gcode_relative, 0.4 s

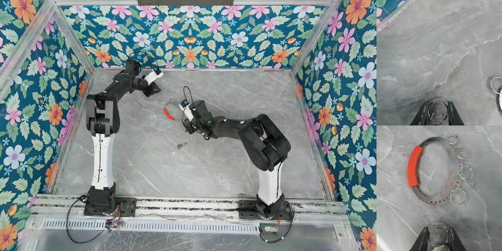R 385 6 31, 52 44 -73, 64 -77 -1, 23. L 582 170 29, 39 -57 -72, -81 -58 1, 23. Camera -117 -24 879, 49 3 -87, 2 -100 -2

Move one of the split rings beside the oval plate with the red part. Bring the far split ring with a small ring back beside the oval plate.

T1 G91 G1 X17.2 Y20.3 Z-7.5 A0.4 B-0.5 C0.0 S17.3
T2 G91 G1 X-51.0 Y-8.1 Z1.8 A-0.1 B0.4 C-9.0 S16.6
